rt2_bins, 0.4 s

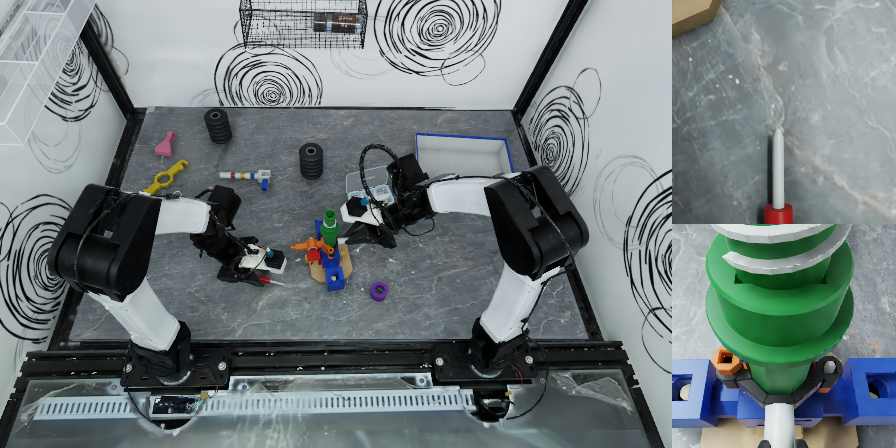R 255 -44 83, -13 81 -57, 99 16 0, 12. L 197 156 15, -14 -51 -85, -96 28 0, 28. Camera -196 20 860, 53 -4 -85, -3 -100 3

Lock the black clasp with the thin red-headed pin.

0 128 128 128 128 128 128 255 128 128 128 128 128 128 255
